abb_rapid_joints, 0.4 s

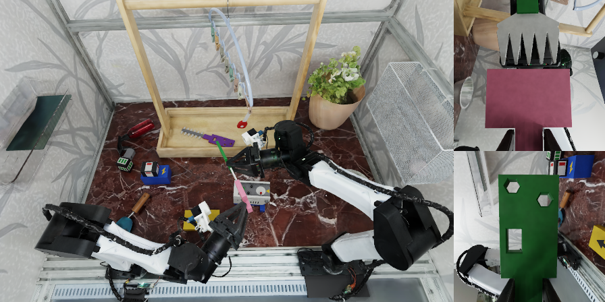R joints 31 78 48 4 -59 70, 232 0 236, -3 97 -23, -4 -23 -97, 22. L joints -100 78 24 67 -63 -89, 92 -25 247, 79 -61 9, 4 19 98, 23. Camera -145 2 867, 56 1 -83, -2 -100 -3
T_ROB_R: MoveAbsJ [30.8,78.1,47.6,4.3,-59.0,69.9], vmax, fine, tool0;
T_ROB_R: g_MoveTo 21.7;
T_ROB_L: MoveAbsJ [-100.0,77.9,24.1,66.6,-62.5,-88.7], vmax, fine, tool0;
T_ROB_L: g_MoveTo 23.4;

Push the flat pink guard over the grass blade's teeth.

T_ROB_R: MoveAbsJ [30.8,78.1,47.7,4.3,-59.0,69.9], vmax, fine, tool0;
T_ROB_R: g_MoveTo 0.0;
T_ROB_L: MoveAbsJ [-99.1,76.8,23.7,65.4,-61.5,-89.5], vmax, fine, tool0;
T_ROB_L: g_MoveTo 0.0;
